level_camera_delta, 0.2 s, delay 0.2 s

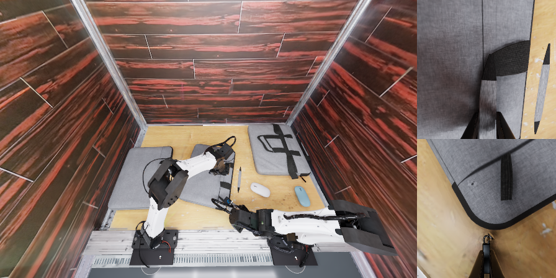R 117 786 139, -36 87 33, 68 0 74, 8. L 81 756 360, 27 95 15, 95 -23 -24, 18. Camera 801, 0 78 63, 100 1 0

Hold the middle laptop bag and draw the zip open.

R526499520502481502492 L494510494497501503482
